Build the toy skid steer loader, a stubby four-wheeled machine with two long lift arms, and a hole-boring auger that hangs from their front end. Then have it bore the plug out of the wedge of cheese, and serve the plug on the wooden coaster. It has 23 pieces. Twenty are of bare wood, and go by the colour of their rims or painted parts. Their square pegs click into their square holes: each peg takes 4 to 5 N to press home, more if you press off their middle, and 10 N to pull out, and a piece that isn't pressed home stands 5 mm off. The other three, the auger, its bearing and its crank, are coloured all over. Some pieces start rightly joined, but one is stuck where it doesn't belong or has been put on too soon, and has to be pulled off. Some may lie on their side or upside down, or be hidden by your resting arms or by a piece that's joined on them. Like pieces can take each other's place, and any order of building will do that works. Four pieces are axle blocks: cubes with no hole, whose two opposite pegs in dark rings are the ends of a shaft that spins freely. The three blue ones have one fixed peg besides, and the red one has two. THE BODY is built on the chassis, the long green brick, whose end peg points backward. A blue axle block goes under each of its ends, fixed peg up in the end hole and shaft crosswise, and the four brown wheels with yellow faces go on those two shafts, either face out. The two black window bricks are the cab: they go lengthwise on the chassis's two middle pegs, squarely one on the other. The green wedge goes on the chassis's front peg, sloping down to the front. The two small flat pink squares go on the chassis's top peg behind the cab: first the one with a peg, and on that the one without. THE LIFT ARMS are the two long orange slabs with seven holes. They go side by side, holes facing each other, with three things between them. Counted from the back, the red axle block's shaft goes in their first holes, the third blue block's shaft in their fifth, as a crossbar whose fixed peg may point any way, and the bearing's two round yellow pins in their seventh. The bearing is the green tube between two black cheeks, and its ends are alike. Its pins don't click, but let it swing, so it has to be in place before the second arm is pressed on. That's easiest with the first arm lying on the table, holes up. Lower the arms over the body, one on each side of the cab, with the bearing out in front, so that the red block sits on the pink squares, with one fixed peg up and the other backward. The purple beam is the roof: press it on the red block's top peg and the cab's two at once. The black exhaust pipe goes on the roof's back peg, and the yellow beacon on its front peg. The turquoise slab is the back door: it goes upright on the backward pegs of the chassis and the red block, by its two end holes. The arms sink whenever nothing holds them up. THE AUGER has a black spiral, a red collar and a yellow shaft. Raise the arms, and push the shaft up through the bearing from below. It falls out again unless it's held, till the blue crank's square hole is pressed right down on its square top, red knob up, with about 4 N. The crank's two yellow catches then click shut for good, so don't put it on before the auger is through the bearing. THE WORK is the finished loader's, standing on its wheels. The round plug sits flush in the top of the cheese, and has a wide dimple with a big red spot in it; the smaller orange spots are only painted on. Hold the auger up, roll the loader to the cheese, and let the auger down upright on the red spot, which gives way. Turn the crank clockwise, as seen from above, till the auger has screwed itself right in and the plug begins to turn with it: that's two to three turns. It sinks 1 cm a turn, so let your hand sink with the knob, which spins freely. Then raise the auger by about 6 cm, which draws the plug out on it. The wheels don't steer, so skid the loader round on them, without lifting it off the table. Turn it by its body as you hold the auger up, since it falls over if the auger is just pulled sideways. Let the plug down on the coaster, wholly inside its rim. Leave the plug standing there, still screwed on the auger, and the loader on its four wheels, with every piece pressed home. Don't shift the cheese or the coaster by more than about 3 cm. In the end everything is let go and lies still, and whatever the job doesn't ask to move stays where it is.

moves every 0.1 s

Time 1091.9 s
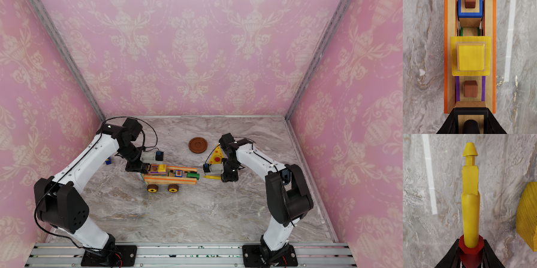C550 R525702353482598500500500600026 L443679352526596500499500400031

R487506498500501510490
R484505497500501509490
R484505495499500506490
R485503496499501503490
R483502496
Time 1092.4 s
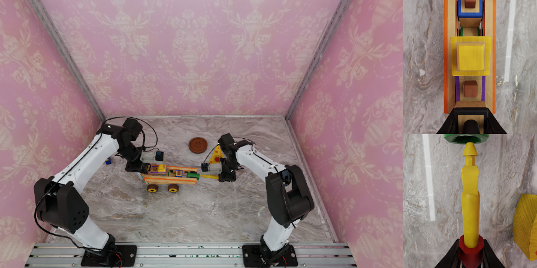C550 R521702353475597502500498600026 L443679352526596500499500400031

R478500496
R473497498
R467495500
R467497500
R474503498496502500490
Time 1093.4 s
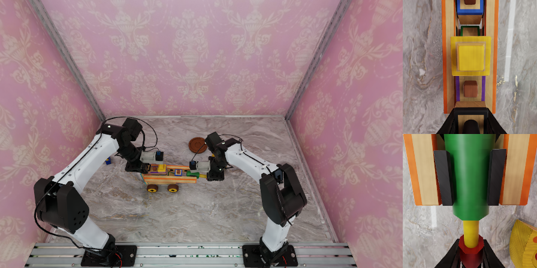C550 R508698352469595501501499600026 L442679352526596500499500400031

R482497498499499523490
R481495499500498524490
R480494500501498525490
R479493500501498526490
R472492500501497527490
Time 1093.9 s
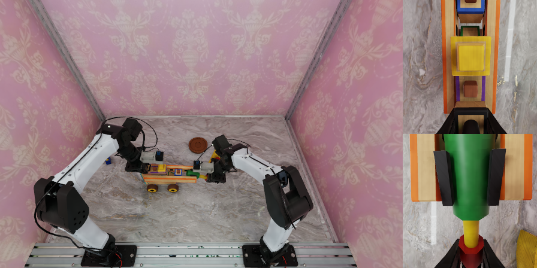C550 R506700352452588501503500600026 L442679352526596500499500400031

R465490501501497529490
R462490501502497530490
R461490502501497532490
R467491502501498532490
R473491502501498531490
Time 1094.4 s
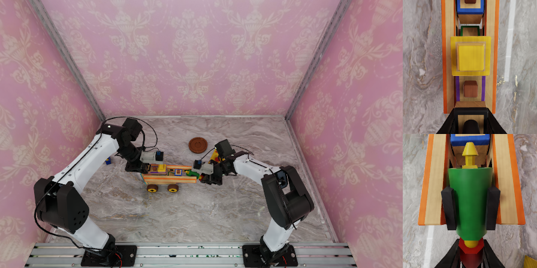C550 R499701352431573502503500600026 L442679352526596500499500400031

R478493501501497530490
R480493501501497530490
R480493501501496531490
R481495500500496530490
R482494500500495530490
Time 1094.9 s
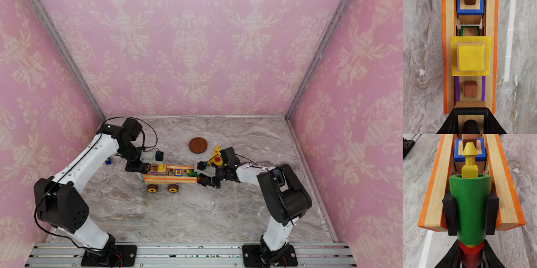C550 R495703352415552504505500600026 L442679352526597500499500400031

R483491500501495529490
R484490499502495528490
R486489499502496527490
R489492499502496526490
R491495498502497524490
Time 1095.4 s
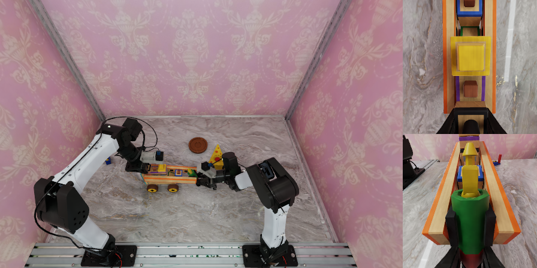C550 R490702353403525502503501600026 L442679352526596500500500400031

R494496497502497518490
R498497497501499511490
R500499497500500505490
R500499496500500503490
R500500497
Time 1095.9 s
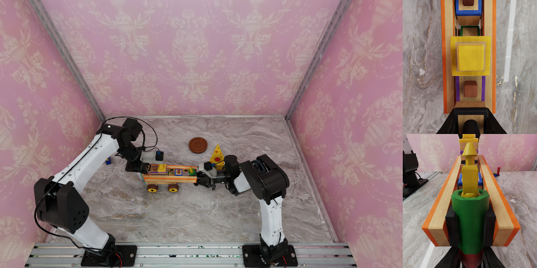C550 R489701354401515502502501600026 L443679352526596500500500400031

R501501497
R501501497
R500501497
hold
hold
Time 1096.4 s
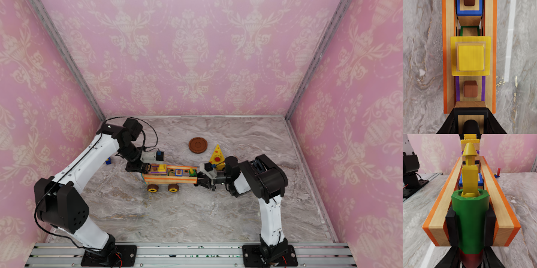C550 R489701353401513502502501600026 L443679352526596500500500400031

hold
hold
hold
hold
L500500500500500500514
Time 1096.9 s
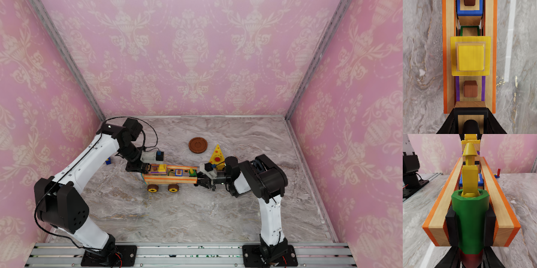C550 R489701353401513502502501600026 L443679352526596500500500400033

hold
L500500500500500500523
L500500498499500500513
L499500498499500500507
L500500497
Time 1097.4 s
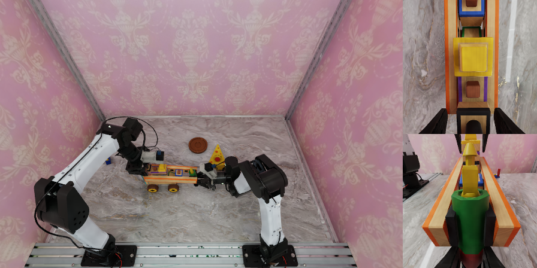C550 R489701353401513502502501600026 L443679353527596501499501400056

L500500498
L500500497
L499500498
L499500498
L500500498
L500500498
L498489498
L496477499
L495466500
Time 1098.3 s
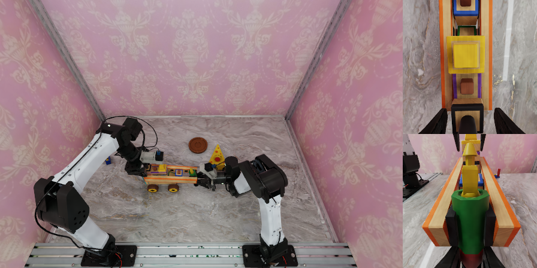C550 R489701353401513502502500600026 L442676352526597499499499400057

L495458503
L494459500
L493461497
L495474495
L497485495
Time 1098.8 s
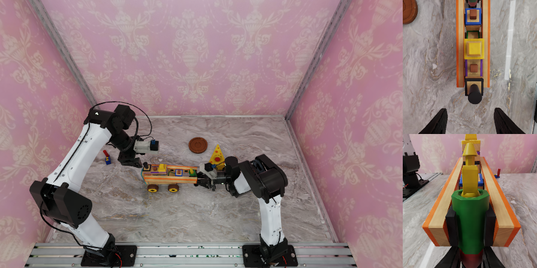C550 R489701353401513502502500600026 L441663353526596501499501400057

L491486499502493500500
L483479507507486499500
L473475515511480498491
L467471520514476498491
L464472523516475499495
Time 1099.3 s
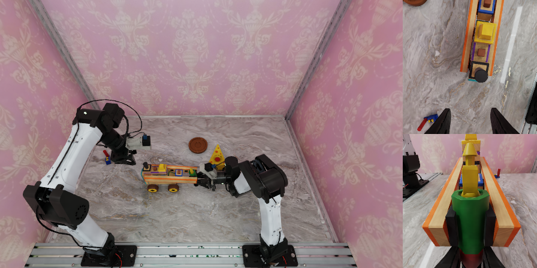C550 R489701353401513502502500600026 L432660355527596507518502402048

L464476525515475499500
L462482527514475499500
L461486528513474500500
L461490528512474500500
L461493527511474500500
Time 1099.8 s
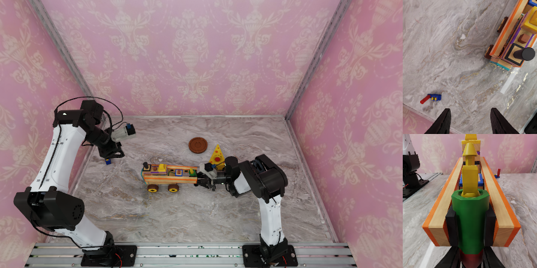C550 R489701353401513502502500600026 L418658363524594522547509412048

L461496527510474500500
L460498528509474500500
L461502528508474500500
L461506529507473500500
L461512530506473500500
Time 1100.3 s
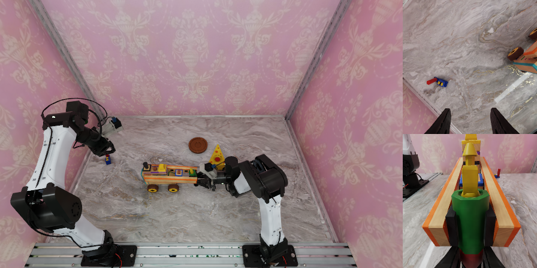C550 R489701353401513502502500600026 L404661370518593532572510431048

L461516530505473499500
L461517530505472499500
L462518530504472500500
L464520529504472500500
L465522528504472500500
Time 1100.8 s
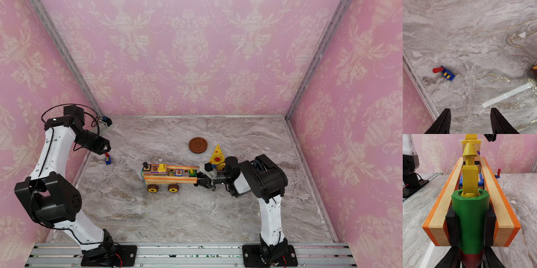C550 R489701353401513502502500600026 L393671377511594534590505457048

L466524526503472500500
L466525525503471501500
L469527524502471501500
L471529523502471501500
L472530522501471501500
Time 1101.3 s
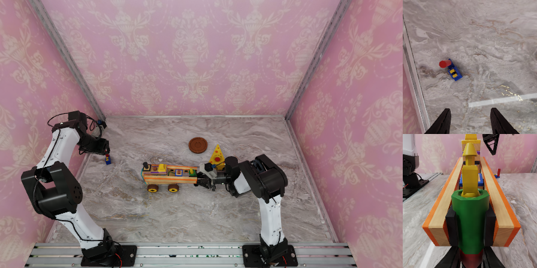C550 R489701353401513502502500600026 L385685381504595530599500487048

L473532520501471501500
L478520516503478502500
L481518514503479503500
L483515514503480503500
L483517515503480503500
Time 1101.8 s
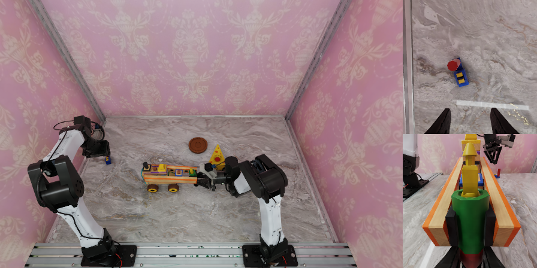C550 R489701353401513502502500600026 L381696384499596527599498511048

L486514512502485503500
L488512510502487503500
L489508511503488504500
L489508510503489504500
L489509509503490504500
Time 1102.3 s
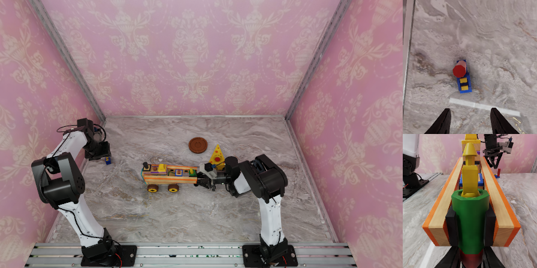C550 R489701353401513502502500600026 L379701385497597525597497524048

L490507509503492504500
L490506509503492504500
L490505510503492504500
L491506509502492503500
L491505508502493503500
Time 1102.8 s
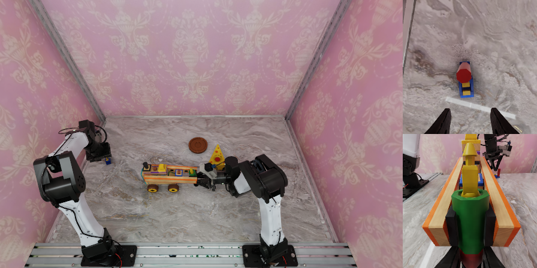C550 R489701353401513502502500600026 L378705385496597523595496531048

L492503508502494504500
L492499508503496504500
L492498508503497505500
L492498508503497505500
L492498508503498505500
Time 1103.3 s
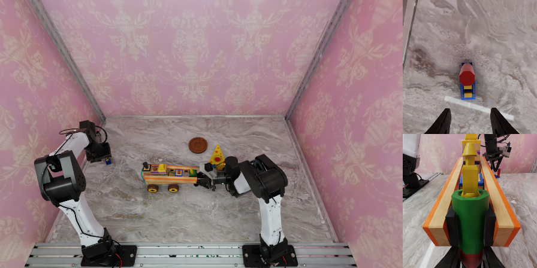C550 R489701353401513502502500600026 L378705385495597523594497534048

L494498507503498504500
L496499506502499503500
L498500503
L500500502
hold
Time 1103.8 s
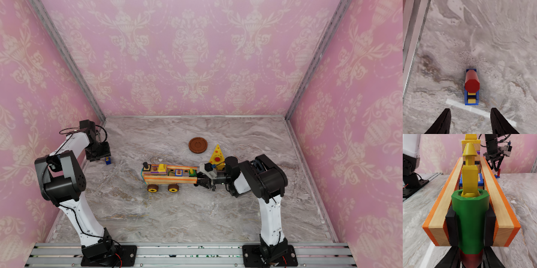C550 R489701353401513502502500600026 L376705387491596525594499535048

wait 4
L500507501
L500513502
L500513502
L500515501
L500513502
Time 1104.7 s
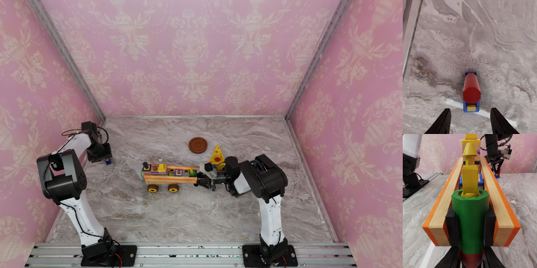C550 R489701353401513502502500600026 L376709388491596525594500535048

L500512502
L500512502
L500511502
L500511502
L500511502
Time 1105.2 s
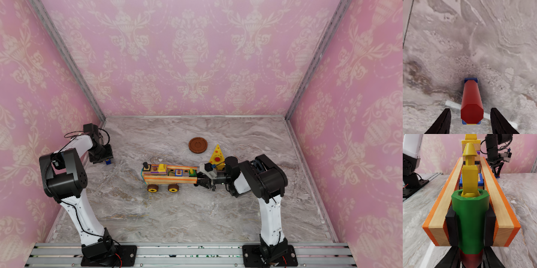C550 R489701353401513502502500600026 L376713389491596525594500535048

L500509501
L500506500
L500503499
L501502499
L501502499
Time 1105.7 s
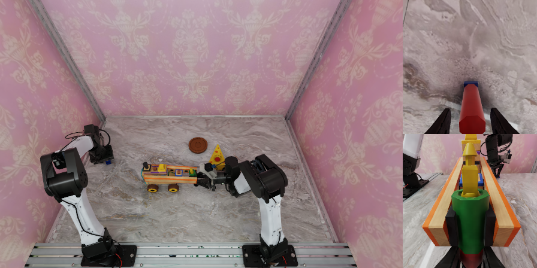C550 R489701353401513502502500600026 L376714389491596525594500535048

L501502498
L501501498
hold
hold
hold
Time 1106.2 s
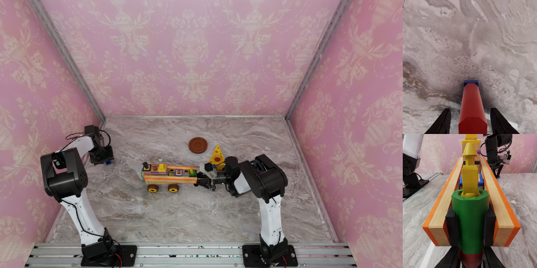C550 R489701353401513502502500600026 L376715388491596525594500535048

L500499501500500499463
L500499501500500499463
L500499501500500499481
L500498501500500500491
L499499500500500500491
L499499500500500500491
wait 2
L499486500
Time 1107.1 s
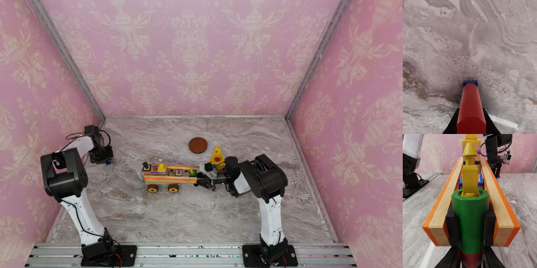C550 R489701353401513502502500600026 L376715388491597525594500535022

L499474500
L502460500501506500490
L505451500502511500490
L511446496503517500490
L516441495504519499490
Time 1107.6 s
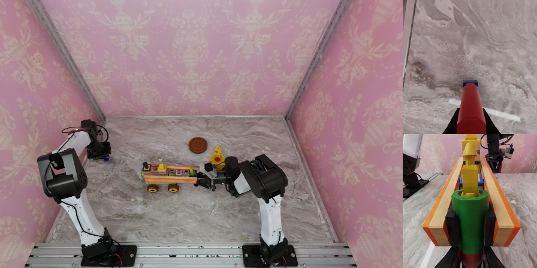C550 R489701353401513502502500600026 L377705388494597524596499527022

L522442494504521499490
L527444493504522499490
L533450491503523499490
L537453489503523498490
L539455489504523498490
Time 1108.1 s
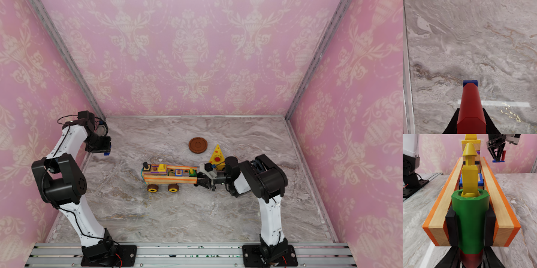C550 R489701353401513502502500600026 L386690386501597526600498502022

L540456489504523498490
L542459489504523498490
L543461489505522498490
L544464487505522498490
L544465486505522498490
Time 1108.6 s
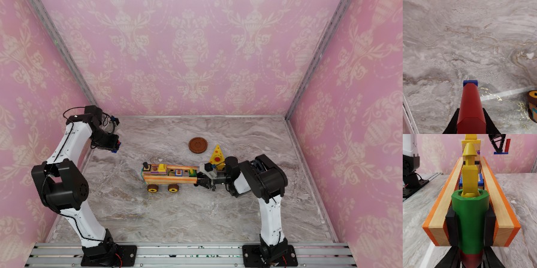C550 R489701353401513502502500600026 L401681383510596525597496476022

L544466487505522498490
L545467488505521498490
L545469487505521497490
L546471486505521497490
L545472486505521497490
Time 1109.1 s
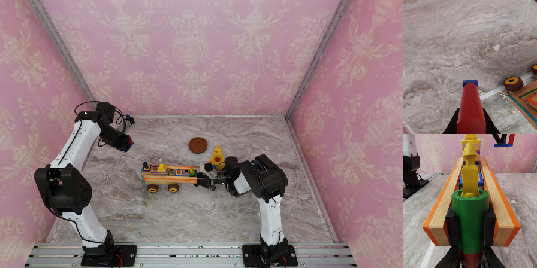C550 R489701353401513502502500600026 L418675379517596523588496452022

L546473486505521497490
L546474486506521497490
L546475485505521496490
L546476485505521496490
L545476486505521496490
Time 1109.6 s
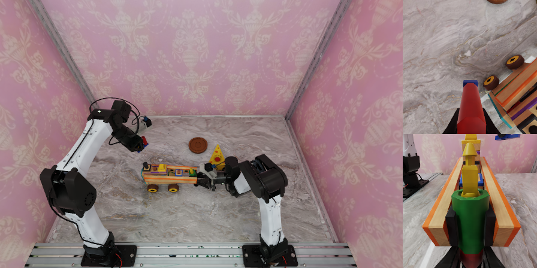C550 R489701353401513502502500600026 L435670375524595519572496431022

L546479485505521496490
L546482485504521496490
L546485485504521496490
L546488486503520496490
L546492487502520496490
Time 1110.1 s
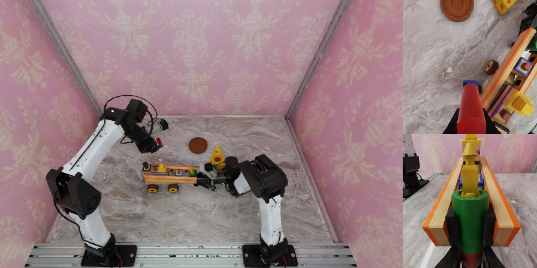C550 R489701353401513502502500600026 L452666370530594517552498415022

L546495488501520496490
L546498488501521496490
L546499487501521496490
L546500487501521496490
L546500487501521496490
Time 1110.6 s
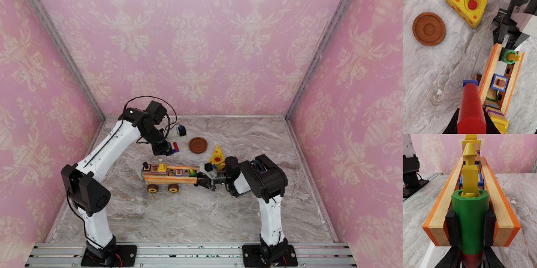C550 R489701353401513502502500600026 L469667366535593510529499404022

L533499491500515497490
L529500491500514497490
L526501491500513497490
L527501491500513497490
L523500491500511496490
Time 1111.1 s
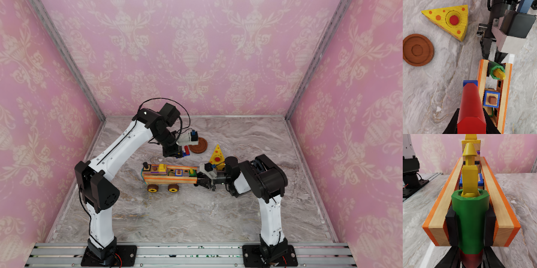C550 R489701353401513502502500600026 L480668364536593505514500401022

L519501493500509496490
L516502494500508496490
L516503495500508497490
L517505496500508497490
L516503497500507496490
